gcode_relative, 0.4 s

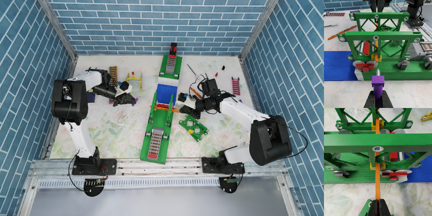R 251 -113 117, 14 71 -69, 98 -20 0, 5. L 295 129 136, -17 -91 -38, -98 18 0, 9. Camera -171 13 890, 49 -3 -87, -1 -100 2

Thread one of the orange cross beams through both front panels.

T1 G91 G1 X0.4 Y11.5 Z0.4 A-0.3 B-0.1 C0.3 S0.0
T2 G91 G1 X0.0 Y0.0 Z0.0 A0.0 B0.0 C0.0 S0.0
